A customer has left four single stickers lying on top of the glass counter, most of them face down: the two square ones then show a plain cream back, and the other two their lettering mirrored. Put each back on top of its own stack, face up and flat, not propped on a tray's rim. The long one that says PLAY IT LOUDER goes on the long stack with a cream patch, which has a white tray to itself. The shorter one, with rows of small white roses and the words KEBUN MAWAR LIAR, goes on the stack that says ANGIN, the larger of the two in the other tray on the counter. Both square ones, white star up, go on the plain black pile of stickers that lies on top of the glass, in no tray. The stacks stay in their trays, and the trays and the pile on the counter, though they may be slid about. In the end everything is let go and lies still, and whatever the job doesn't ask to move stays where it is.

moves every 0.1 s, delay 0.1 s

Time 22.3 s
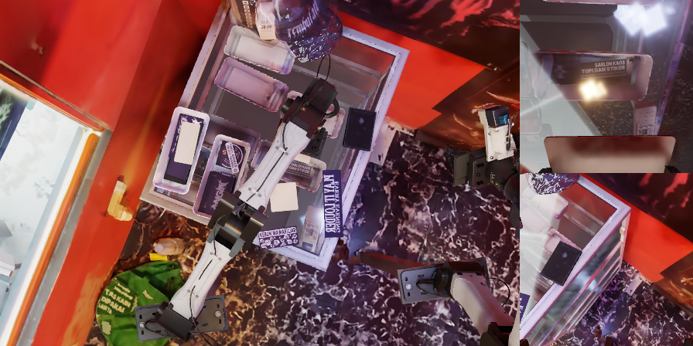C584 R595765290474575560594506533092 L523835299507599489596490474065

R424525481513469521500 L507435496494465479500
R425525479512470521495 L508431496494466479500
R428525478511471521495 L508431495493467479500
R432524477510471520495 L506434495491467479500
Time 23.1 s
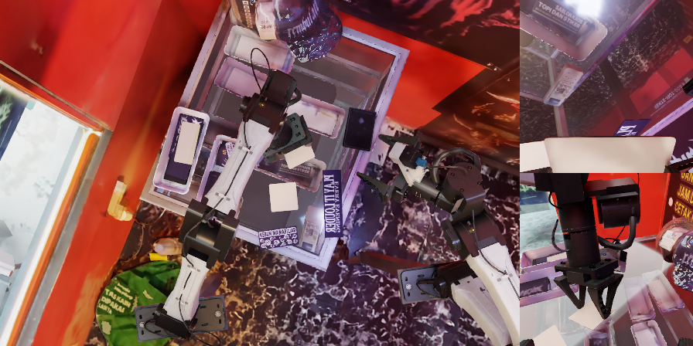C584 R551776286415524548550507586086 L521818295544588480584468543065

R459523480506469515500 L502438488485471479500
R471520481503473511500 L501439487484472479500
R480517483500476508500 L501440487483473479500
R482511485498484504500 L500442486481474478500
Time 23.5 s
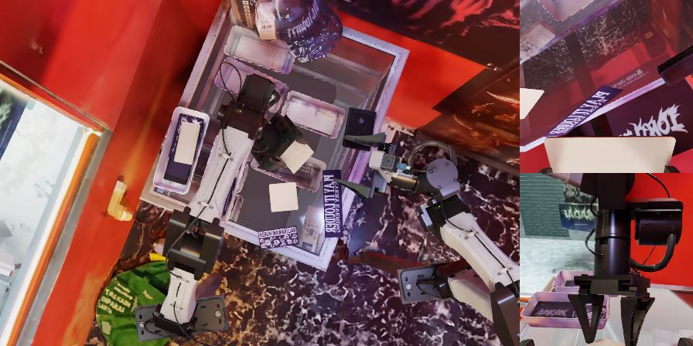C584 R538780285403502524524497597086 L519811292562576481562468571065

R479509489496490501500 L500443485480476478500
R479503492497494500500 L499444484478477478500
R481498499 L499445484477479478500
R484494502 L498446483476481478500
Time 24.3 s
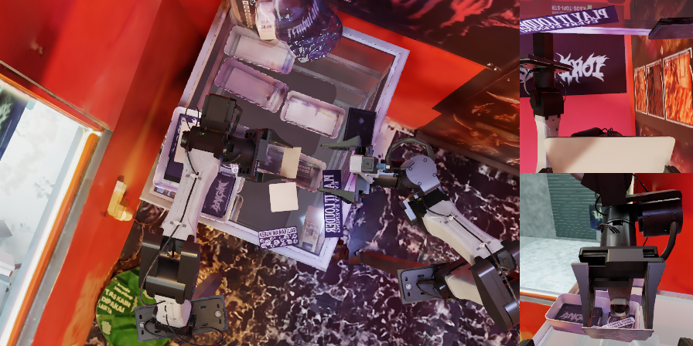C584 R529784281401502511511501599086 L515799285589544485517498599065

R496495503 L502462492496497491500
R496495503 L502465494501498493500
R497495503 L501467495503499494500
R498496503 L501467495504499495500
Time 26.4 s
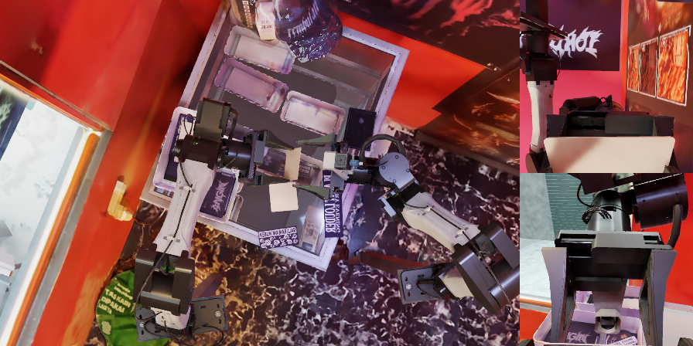C584 R517784283401501511511500599086 L516790283593535487513503599065

R500501501
hold
hold
R500501500500501500495
R500501500500501500495
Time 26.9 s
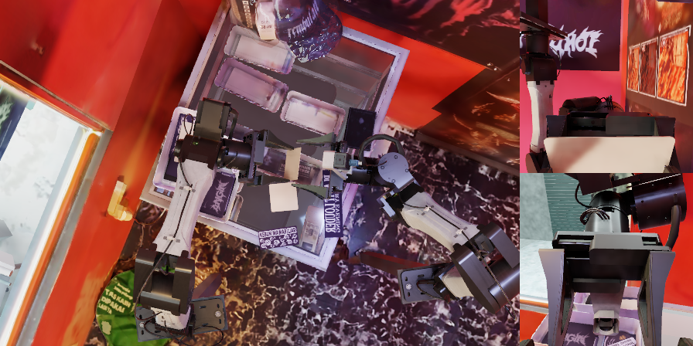C584 R517784283401501512512500599085 L516789283593535487513503599065

R500501500499500500495
R501502500499500499495
R501502500499500499495
R501501500500500500495
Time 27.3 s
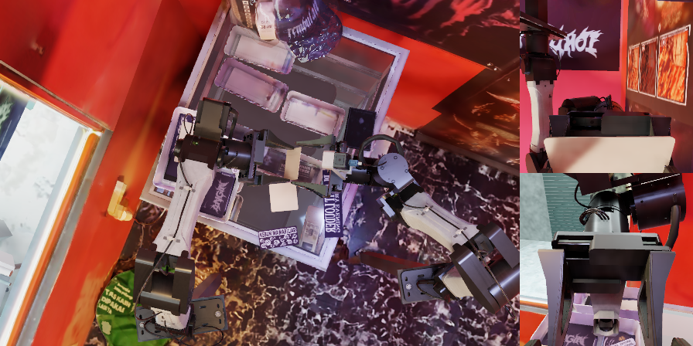C584 R516784283401501513513500599077 L516789283593535487513503599065

R501501500500500500495
R501501500500500500495
R501501500500500500495
R500501500500500500495
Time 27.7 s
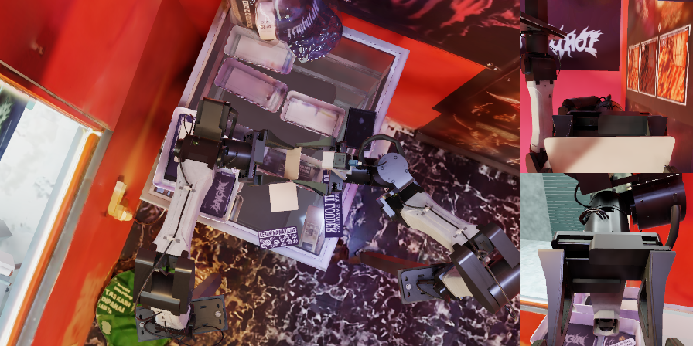C584 R516784283401501513513500599070 L516789283593535487513503599065

R500501500500500500495
R501501500500500500495
R501501500500500500495
R501501500499500500495
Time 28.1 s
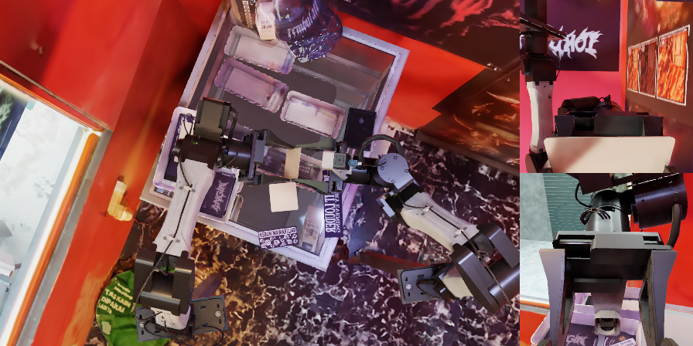C584 R516784283401501512512500599065 L516789283593535487513502599065

R500501500499500499495
R500501500500500499507 L500500500500500500518
L500500500500500500518
L500500500500500500510
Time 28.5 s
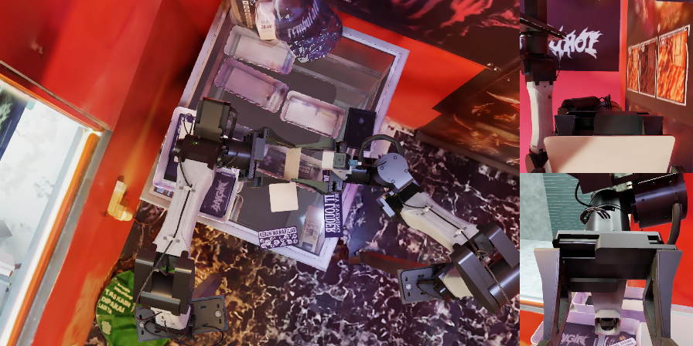C584 R516784283401501512512500599065 L516789283593535487513502599078

hold
hold
hold
R504499501498502499500 L497500500502503502500
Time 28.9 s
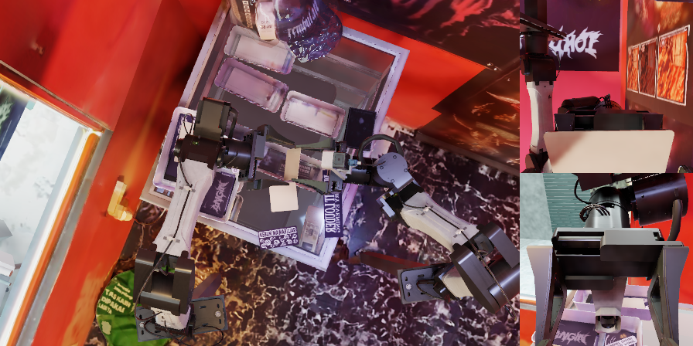C584 R516785283401502512512501599065 L516789283593535487513502599083

R507499502495505497500 L494499500505506504500
R515498505490511493500 L489502503513513508500
R523496509486516490500 L487511506519519512500
R529496515484521488500 L487525507524524516500
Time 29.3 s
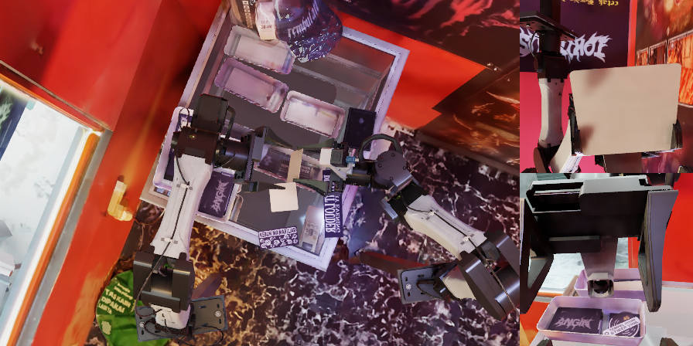C584 R519788283402512516518511598065 L513784281590540481519503598083

R531497521483524487500 L488532505528528518500
R531498528483525487500 L491538501528530520500
R530494533485525488500 L494542497526531522500
R530496536485526488500 L500547492523531523500
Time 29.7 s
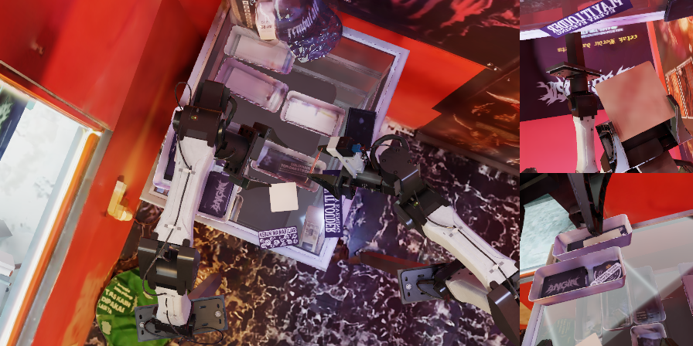C584 R529794286413539529542528586065 L509787282576560475542484589083

R530499535484526487500 L502549489521531524500
R530502536484526486500 L503552489521530525500
R529506538483526486500 L502554489520529525500
R528514538482525485500 L501554484518529527500
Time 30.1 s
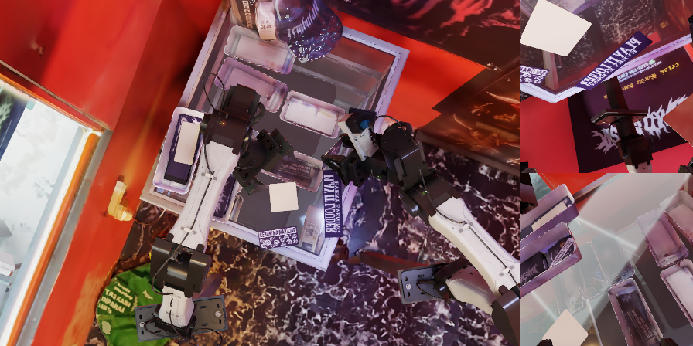C584 R538797294431563537567535566065 L512797279553580473570475566083

R528517537481525485500 L499550484519528527500
R527517536482525485500 L498545485521528526500
R526517535482526484500 L496541485522528526500
R525518534482526484500 L493534488520526524500
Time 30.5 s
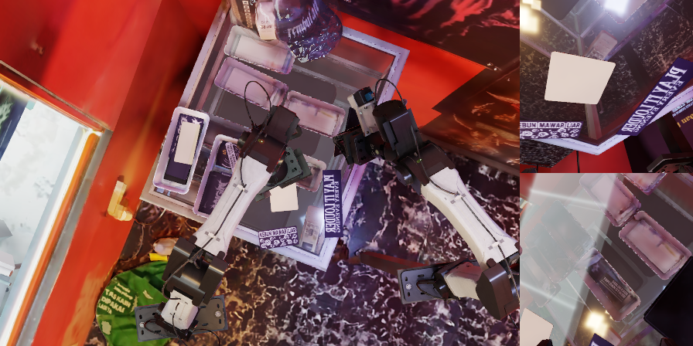C584 R547805302455584531587532539065 L515812274527594480591483538083

R524520533482526484500 L492530490519523523500
R523521531483526483500 L490523495515518519500
R521521529483526483500 L489517496511513516500
R518519525485524484500 L490510499507508511500
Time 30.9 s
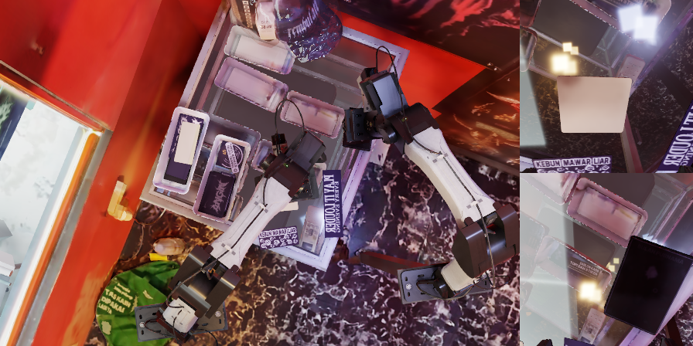C584 R555813309480597515598518510065 L515819270507599492599494515083

R516518523487523486500 L492507499505505508500
R512512518491518489500 L495506498503504505500
R509509515495514492500 L497506497502504504500
R506504511499510496500 L498506496502503504500
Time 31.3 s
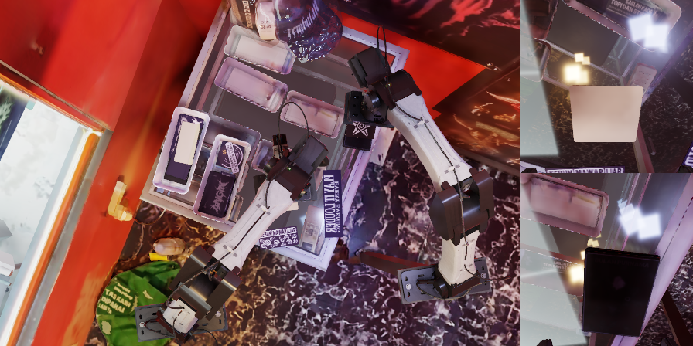C584 R558818313497600499599503490065 L514820271502600496599498512083

R504502509501506498500 L498506496502503504500
R504501506501505498500 L498504497501502503500
R504501505501503499500 L498502499
R504502505500503499500
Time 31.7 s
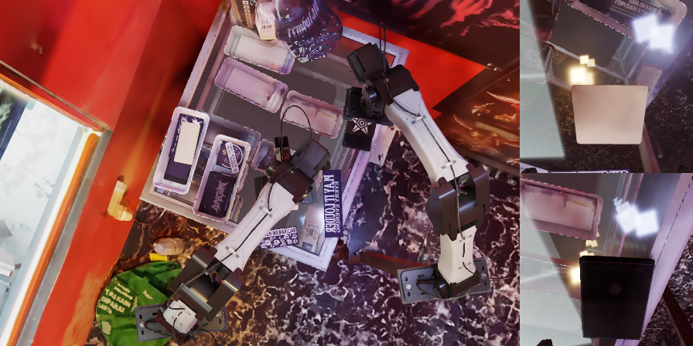C584 R559819315498600499599501485065 L513821270499600497600501509083

R503502505
R503502504
R502502502
hold
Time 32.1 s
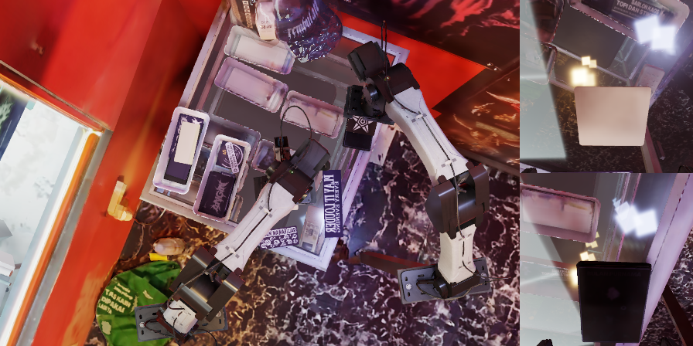C584 R560819316499600499599501483065 L513822270499600498600502509083

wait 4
R501509500
R502518500500501500500
R503524498
R504527494
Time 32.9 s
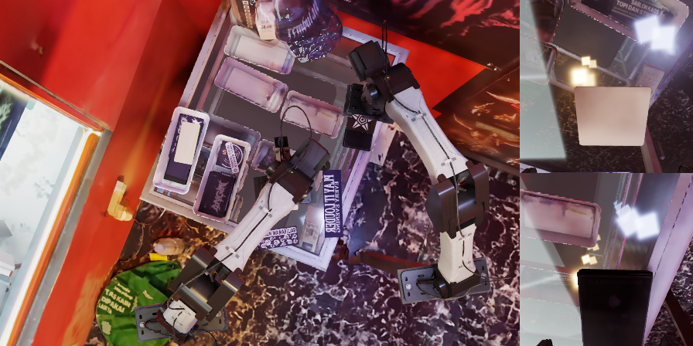C584 R560821317499600501598501482065 L513822270499600498600502509083

R503524494
R502522494
R502519494
R502517494
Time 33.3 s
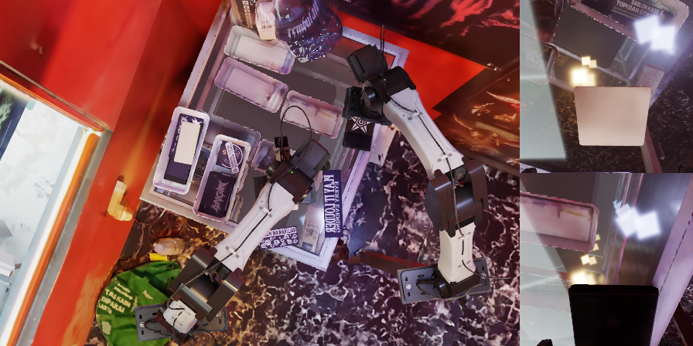C584 R560827317499600500598501482065 L513822270499600498600502509083

R502514494
R502512495
R502510495
R502508495
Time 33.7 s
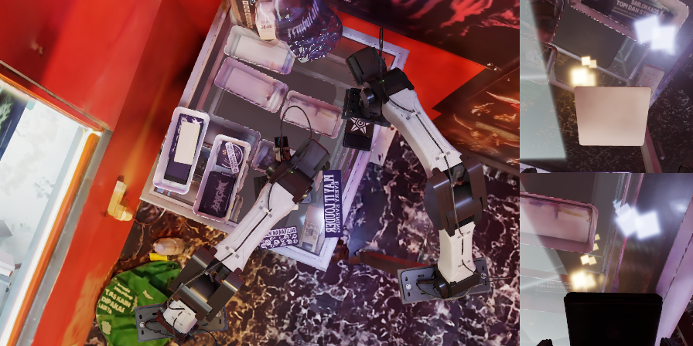C584 R560829317499600500598501482065 L513822270499600498600502509083

R502508495
R502508495
R501505496
R501504496
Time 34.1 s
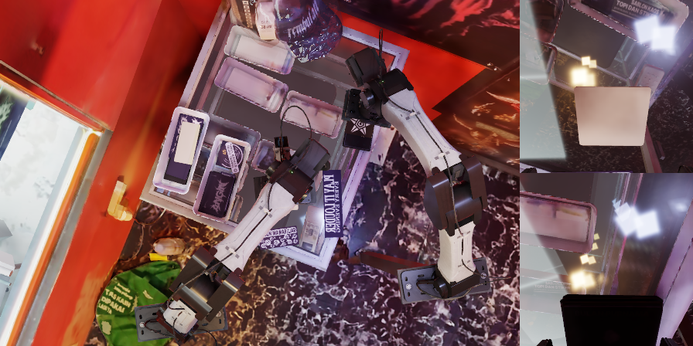C584 R560830316499600499598501482065 L513822270499600498600502509083

R501504496
R501503496
R500501498
hold
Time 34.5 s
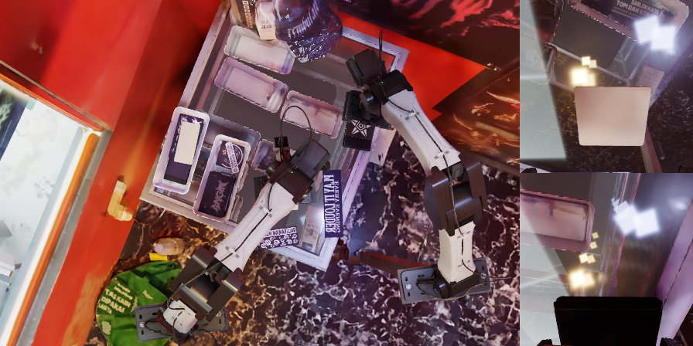C584 R561831316500600498598500481065 L513822270499600498600502509083

hold
R500499500500500500514 L501507500
R500499500500500500510 L502513499
L501522498499501500500
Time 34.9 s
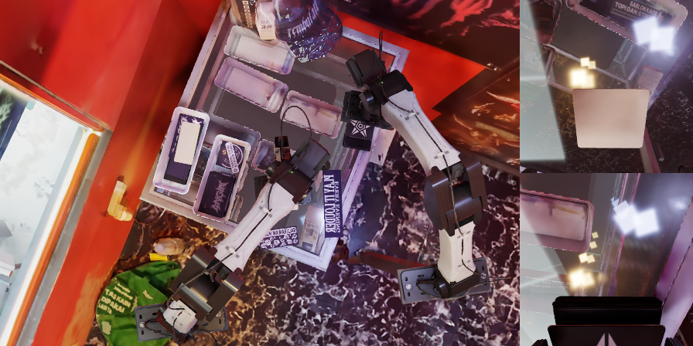C584 R561831315500600498598500481073 L513822270499600499600501509083

L501528497
R499498501 L499529497
R499498501 L498530496497501503500
R499493502 L498528496497501503500
